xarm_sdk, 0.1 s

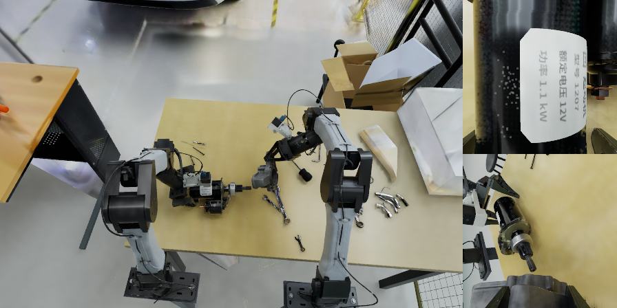R 402 -70 122, -18 78 -59, 52 -43 -74, 48. L 301 185 21, 3 -47 -88, -100 -9 1, 92. Camera -109 30 918, 54 3 -84, 8 -100 1
right.set_servo_cartesian([401.7, -70.2, 122.4, -128.9, -19.2, 27.9])
right.set_gripper_position(443)
left.set_servo_cartesian([300.8, 184.9, 20.8, 179.4, -28.3, -84.8])
left.set_gripper_position(846)

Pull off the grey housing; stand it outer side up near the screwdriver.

right.set_servo_cartesian([417.0, -80.3, 115.3, -134.2, 2.3, 11.5])
right.set_gripper_position(44)
left.set_servo_cartesian([302.1, 191.5, 33.5, 180.0, -28.5, -85.1])
left.set_gripper_position(850)
